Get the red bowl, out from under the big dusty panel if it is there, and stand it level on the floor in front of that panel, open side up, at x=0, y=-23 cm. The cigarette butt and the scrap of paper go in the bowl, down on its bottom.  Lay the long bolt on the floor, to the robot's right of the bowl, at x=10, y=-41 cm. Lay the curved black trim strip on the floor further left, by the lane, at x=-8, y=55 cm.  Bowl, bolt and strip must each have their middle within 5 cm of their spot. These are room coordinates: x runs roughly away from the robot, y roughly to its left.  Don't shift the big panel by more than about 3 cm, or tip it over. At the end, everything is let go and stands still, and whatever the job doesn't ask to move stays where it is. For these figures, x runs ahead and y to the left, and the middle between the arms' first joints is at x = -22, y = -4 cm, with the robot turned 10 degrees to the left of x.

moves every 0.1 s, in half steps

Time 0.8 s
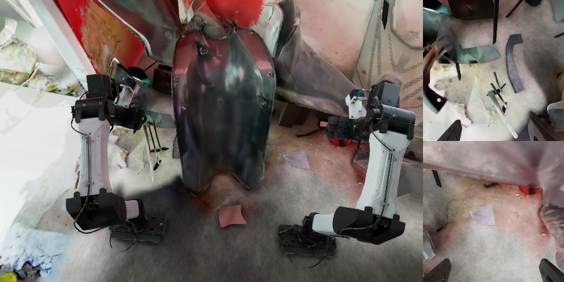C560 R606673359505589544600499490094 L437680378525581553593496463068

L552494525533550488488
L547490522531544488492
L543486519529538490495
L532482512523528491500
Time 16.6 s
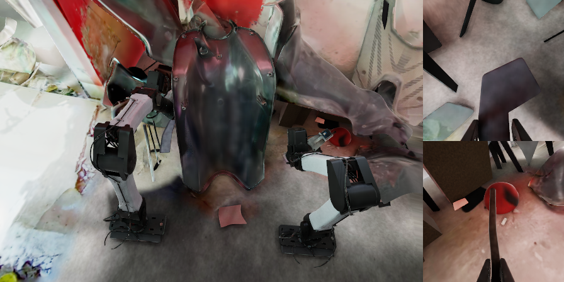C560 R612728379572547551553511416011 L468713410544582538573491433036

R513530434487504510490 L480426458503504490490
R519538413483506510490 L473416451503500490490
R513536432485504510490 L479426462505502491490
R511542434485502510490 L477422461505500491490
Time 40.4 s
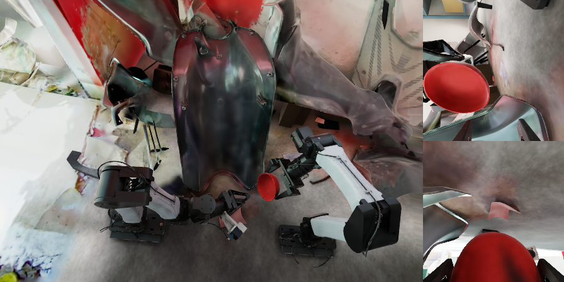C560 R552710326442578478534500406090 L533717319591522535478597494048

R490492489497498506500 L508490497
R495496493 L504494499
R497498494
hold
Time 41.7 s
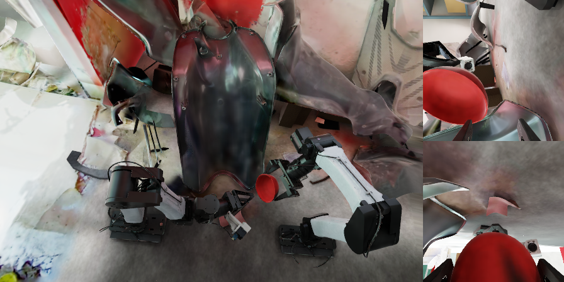C560 R551709325440576477535499406090 L537719320591521535480598495048

L540490515502506486500
L536480509502506486500
L533482508500506488500
L523490505501504492500
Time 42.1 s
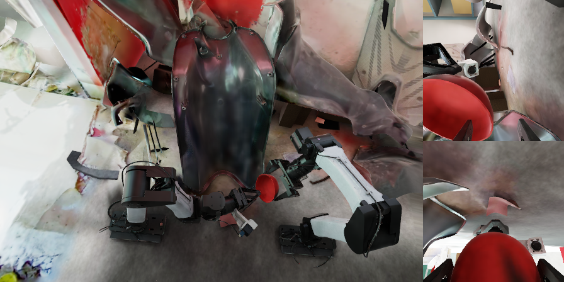C560 R551709325440576477535499406090 L543718322593515534486599496048

L517498504
L515500504
L517500506
L517500508
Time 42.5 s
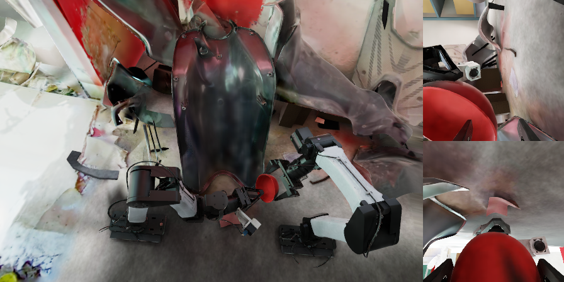C560 R551709325440576477535499406090 L546717323593513534487599496048

L515504508
L511508505
L506508503
L502508502
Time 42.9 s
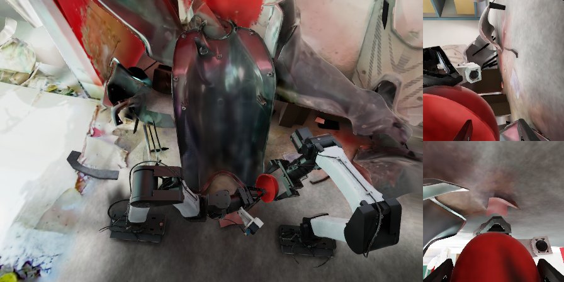C560 R551709325440577477535499406090 L548717323593513534488599496048

L500506502
L500506502
L498506502
L498506502
L498506502
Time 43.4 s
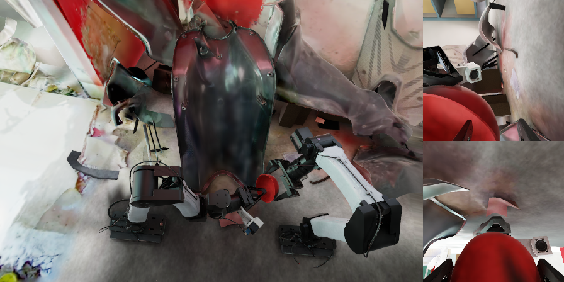C560 R551709325440577477535499406089 L548717323593513534487599496048

L500506500
hold
hold
hold
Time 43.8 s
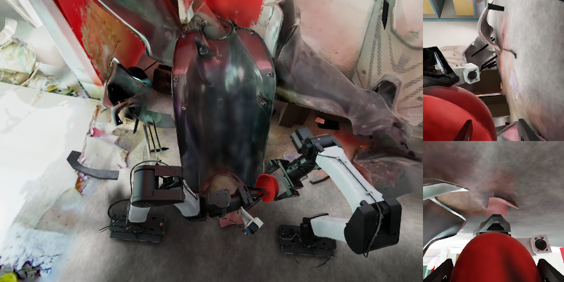C560 R551709325440577477535499406089 L548718323593514533487599496048

hold
L498500500500500500495
L498500500500500500495
L498500500500500500490
L498500500500500500490
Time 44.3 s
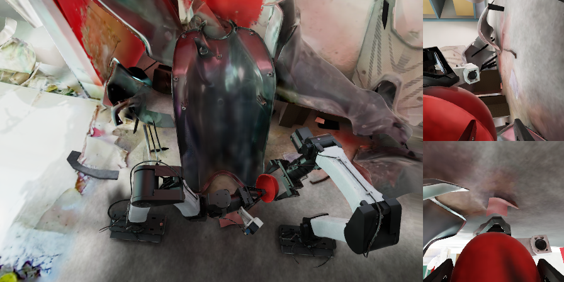C560 R551709325440577477535499406089 L548718323593514533487599496037

L498500500500500500490
L498500500500500500490
L498500500500500500490
L498500500500500500490
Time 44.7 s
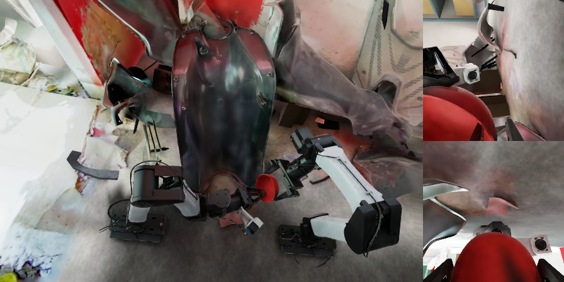C560 R551709325440577477535499406089 L548718323593514533487599496023

L498500500500500500490
L498500500500500500490
L498500500500500500492
L498500500500500500494
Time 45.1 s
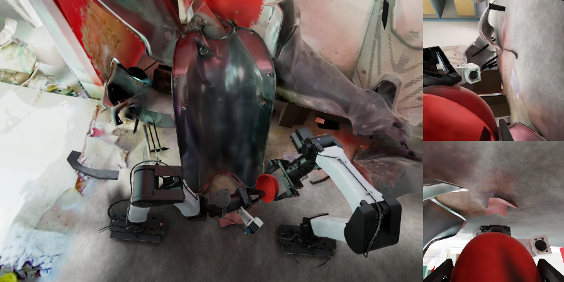C560 R551709325440577477535499406089 L548717323593513533488599496009

L498502500498500502495
L498504500498500502495
L500504500498500502495
L500502498500500502495
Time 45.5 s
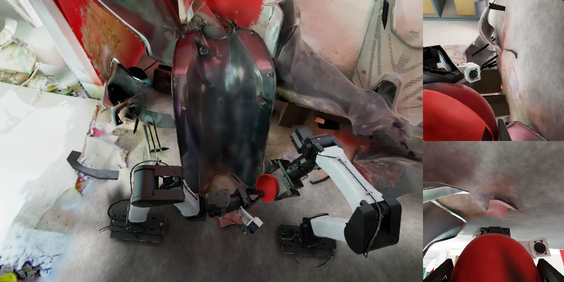C560 R551710325441578477536500407089 L548718324593513533488599495007

R496496499 L502502498500500502505
R496496499 L502500498
R496496499 L502500498
R496496499 L502502498
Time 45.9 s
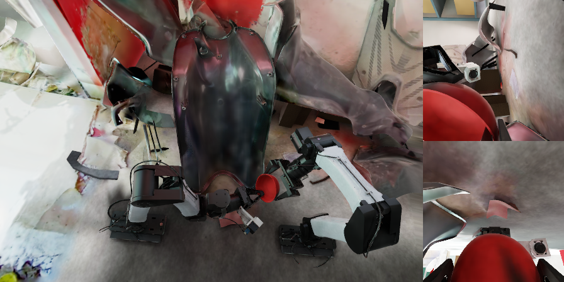C560 R551710325441578477536500407089 L548718324593513533488599495007

R496496499 L502502500
R496496499
R496496499
R496496499
R496496499
R496496499
R496496499499500504514
R496496499499500504505
R496496499
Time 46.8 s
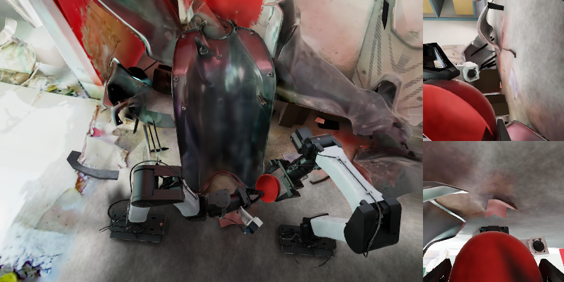C560 R551710325441577476536499407093 L548718324593514533487599495006

R496496503
R496496503
R498498502
R519504510
R543510517
R568520523
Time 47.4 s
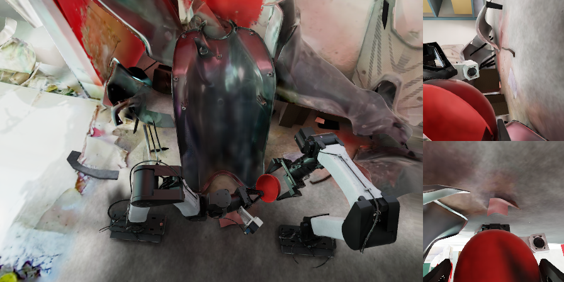C560 R554710327437574477533499405093 L548719324593516534485599496006

R584528525503494496500 L500494498
R574528512505490491500 L500488498
R580528508511486474500 L500488500
R590530508517486457500 L500488500
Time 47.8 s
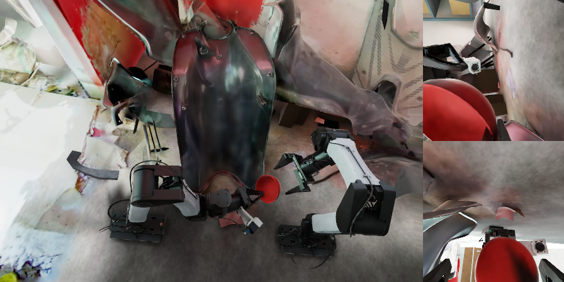C560 R563712332436574482530503405093 L548719324593516533484599496006

R577526504513488458500 L500488500
R584530507511492450500 L500488500
R590534512515494444500 L500490500
R596534522518498439500 L525510505495500511500
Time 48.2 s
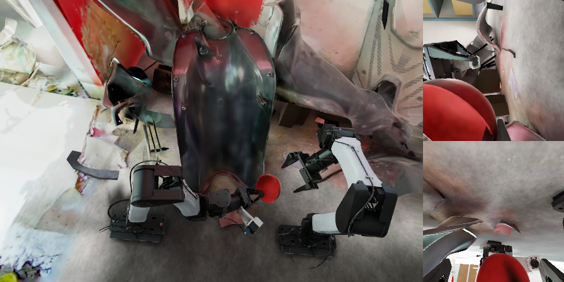C560 R571714335448584486532504405093 L548718324593515533486599496006

R596532527520500437500 L549530506491500523500
R586530525517500443500 L562538508488500530500
R587530531516504439495 L558560510483502543500
R592532536518506435495 L548590514482502559500
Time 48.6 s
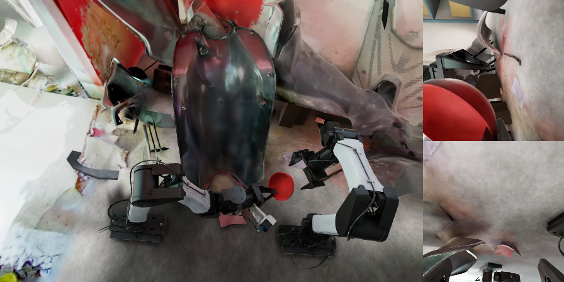C560 R579717339464593494532506405091 L559715324593521532481598493006

R594534540519510431494 L537604517479502569500
R594536542518510427494 L524604515478500574500
R594544542516512425494 L508600511476500576500
R597548544514514423494 L495600509474498578500
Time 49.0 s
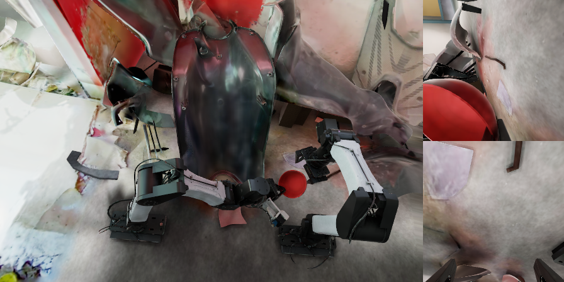C560 R587721344487599502530506405082 L568719327585544528458590485006

R603552549514514421494 L485598508474498580500
R608552556512514422494 L477596507474496580500
R609552560512514424494 L470590502474496578500
R607550562514512425494 L467584496474496574500
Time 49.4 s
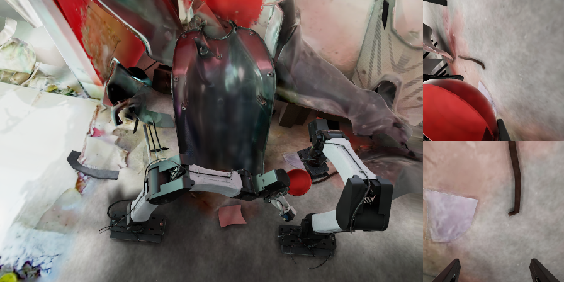C560 R597730351514599504527500404074 L571723330569568525436573477006

R591534550514510438494 L461574493478498561500
R593528550514508436494 L453574498480496561500
R598524556515508433494 L448574503478494563500
R589522545512508438494 L456566506481494557500
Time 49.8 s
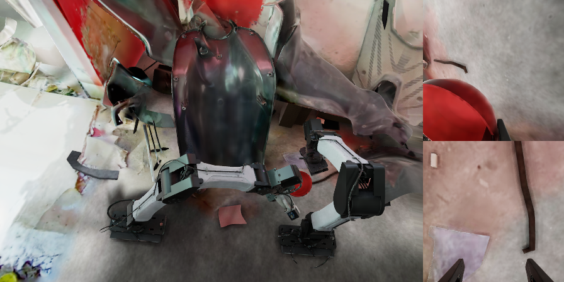C560 R605737359533594507525499403065 L572726331554582520423557471006

R589518551512506438494 L450566507481492557500
R591508559516506435494 L442568506480492559500
R587504559514504438494 L444566505481492557500
R586494569514504440494 L439574508481490557500
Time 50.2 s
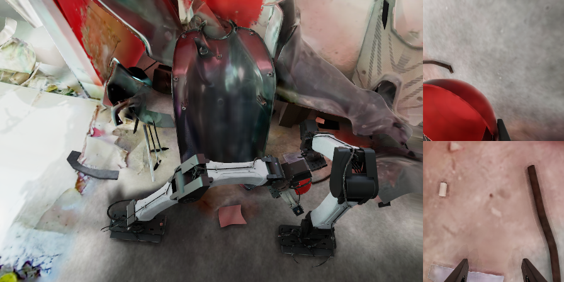C560 R613743366548587509524497403056 L572729333539590516416543466006

R583480580516504439494 L429582510480490559500
R582472588518504441494 L429582510480490559500
R567468564515504450494 L434570505482492549500
R561466550512504454494 L435560495487494540500
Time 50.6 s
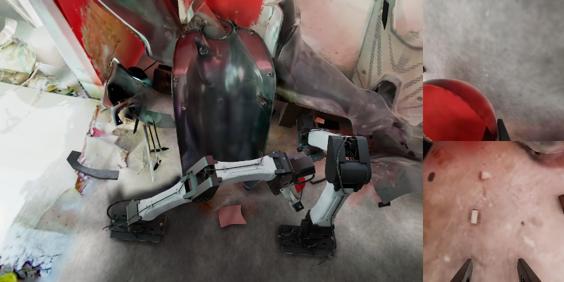C560 R618744377559579515526499403048 L570736336524596512412527460006

R558462543510506456494 L440548488490498532500
R556464545509506459494 L454542486491498525500
R553468537507508461494 L458542487491498521500
R550468528505508463494 L460544489493498521500
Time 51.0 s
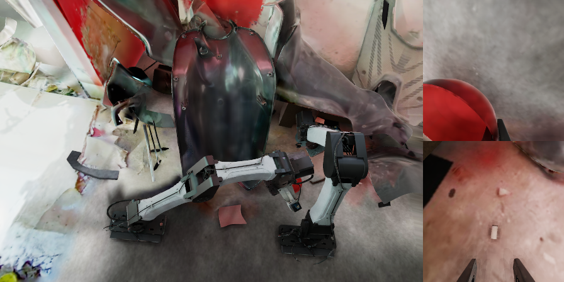C560 R621743384564575518526500404039 L568737336521597511412524460006

R547470520505508465494 L460544489493498521500
R545470516504508467494 L464540491492498519500
R544470514504508467494 L466538490494498519500
R542472513504508467494 L464538491494500519500
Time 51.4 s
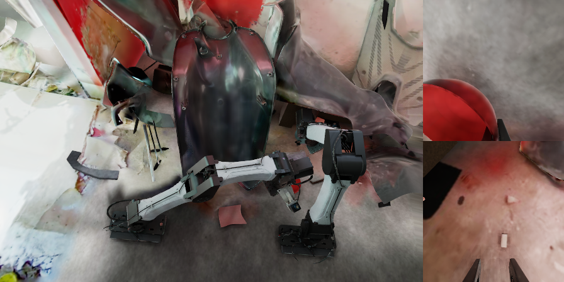C560 R622743387567572519527500404030 L567738336521597511412523459006

R541472505504508469494 L464544491494500519500
R538474499504510471494 L464548491494500519500
R536474497504510473495 L467542492494500519500
R536474497503510473500 L469534492494500517500
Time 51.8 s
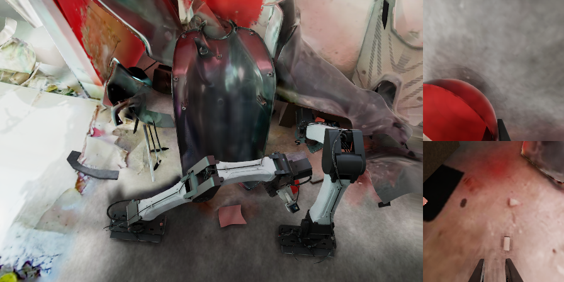C560 R623742388568571519527500404023 L567740336519597511411522459006

R536474497503510473500 L469532492494500517500
R534476496503510475500 L469532492494500517500
R528478496503508477500 L469532492494500517500
R522480495502506482500 L469532492494500517500
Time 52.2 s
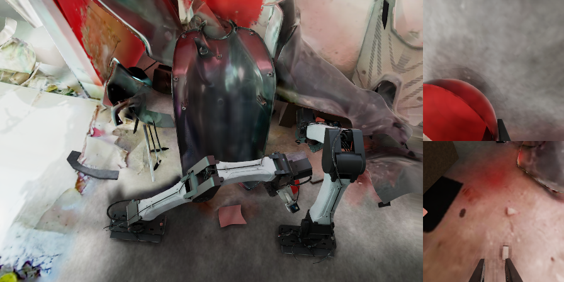C560 R625741389572567518525500403023 L567740336520597511411522459006

R515486494500504486500 L469532492494500517500
R511492492499502490500 L471530494496500515500
R505496493497502494500 L477526495496498513500
R503500494 L488514498497498506500
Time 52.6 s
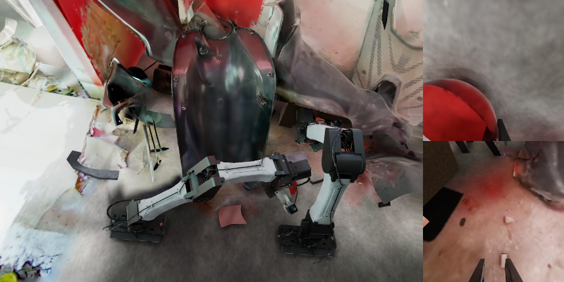C560 R627739389576562518523499403023 L565742335516598509411519459006

R499504494 L488514498499500506500
R499504494 L488514498499500506500
R497504494 L488514498499500506500
R497504494 L488512498499498506500
R497504496 L488512498499500506500
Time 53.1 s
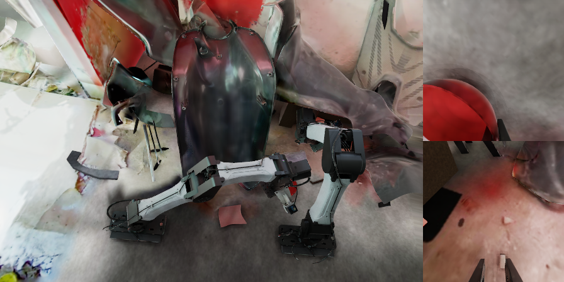C560 R627739388576562517523498403023 L565742335516598509411519459006

R497504496 L488512498499500506500
L490512497499500506500
L490510497499500506500
L490510497499500506500
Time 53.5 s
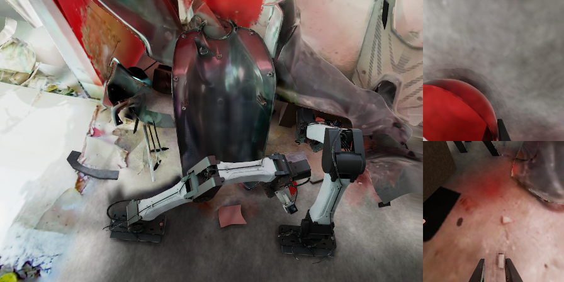C560 R627739388576562517523498403023 L565742335516598509411518459006

R505526491499510508500 L490510497499500506523
R512550482498522516500 L490510497499500506523
R512550486498520516500 L500502500500500500514
R508534497502514512500 L519476506503500490500
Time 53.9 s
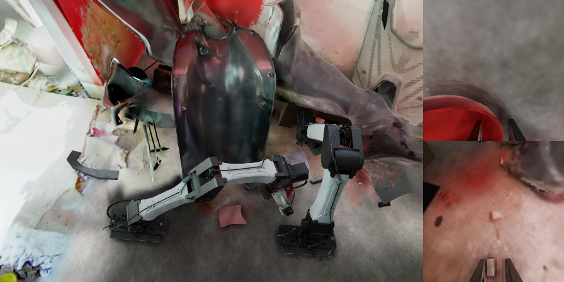C560 R629746384575566508515495401023 L561746334508599507410511459028

R499516506505506507500 L517452504503500490500
R498510514507502505500 L512430500503500490500
R498510514507500505500 L510404499503500490500
R496510515507500505500 L514384500504500485500
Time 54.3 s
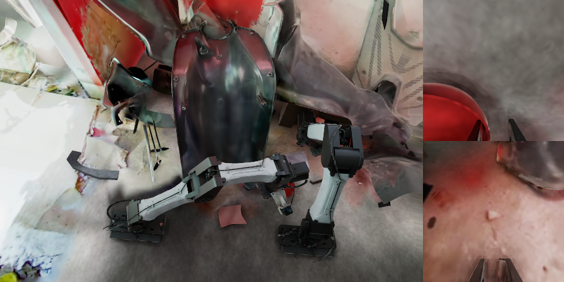C560 R630747384575566507514495401023 L559743334505600507409507459028

R496510513505500505500 L501380492503496479500
R496510513505500505500 L477388481501492480500
R496508513505500505500 L475398477501490480500
R496510513505500505500 L488380483504490467500
